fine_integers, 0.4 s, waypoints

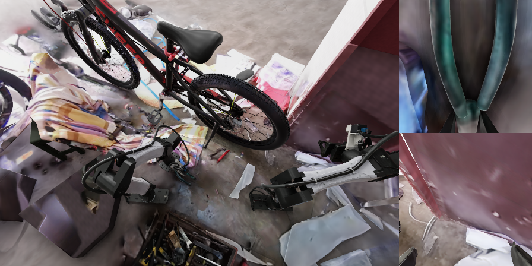R 185 -478 309, 83 -4 -56, -4 -100 1, 92. L 150 196 14, -9 -15 -98, -85 53 0, 24. Camera -156 38 916, 51 3 -86, 6 -100 0
18547,-47794,30907,27478,-422,14666,9155,14972,19624,1406,14530,-26103,1297,2396

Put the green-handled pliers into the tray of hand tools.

18548,-47795,30920,27473,-423,14674,9180,14222,20096,5715,14694,-25882,776,0
